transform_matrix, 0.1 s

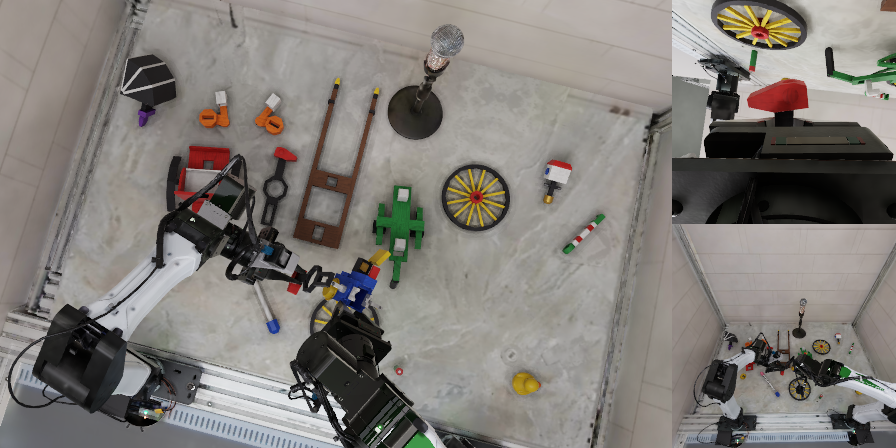R 218 -41 223, 56 21 -80, -21 -90 -39, 32. L 256 62 148, -21 -90 -38, 98 -17 -14, 15. Camera 236 -15 1139, 13 3 -99, 24 -97 0
right matrix: 0.799 -0.209 0.564 0.218 -0.385 -0.898 0.212 -0.041 0.463 -0.387 -0.798 0.223; gripper: 0.032
left matrix: -0.061 0.976 -0.211 0.256 0.399 -0.170 -0.901 0.062 -0.915 -0.139 -0.379 0.148; gripper: 0.015

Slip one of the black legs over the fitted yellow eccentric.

right gripper: 0.019
left matrix: -0.060 0.976 -0.210 0.256 0.398 -0.169 -0.902 0.056 -0.915 -0.138 -0.378 0.147; gripper: 0.000
